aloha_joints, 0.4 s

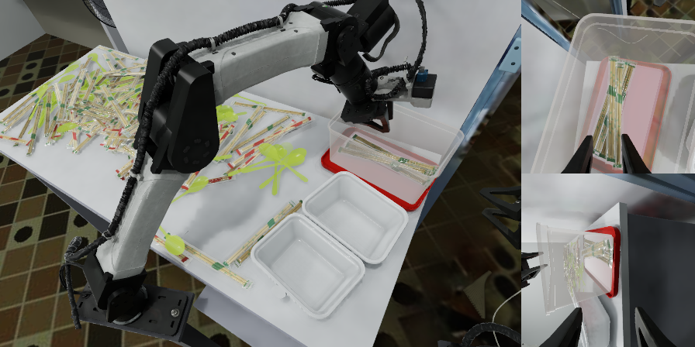R joints -30 80 21 -3 -60 22, 267 -294 72, 63 64 -44, -20 -41 -89, 49. L joints -41 135 126 -54 24 60, 383 -109 141, 6 -59 -81, -95 21 -22, 26. Camera -82 -5 583, 57 20 -80, 20 -97 -10
[-0.707, 2.352, 2.203, -0.940, 0.426, 1.047, 0.27, -0.523, 1.396, 0.362, -0.057, -1.056, 0.385, 0.52]

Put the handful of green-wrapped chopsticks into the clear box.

[-0.667, 1.842, 1.659, -0.770, 0.385, 0.558, 0.64, -0.523, 1.396, 0.362, -0.057, -1.056, 0.385, 0.53]
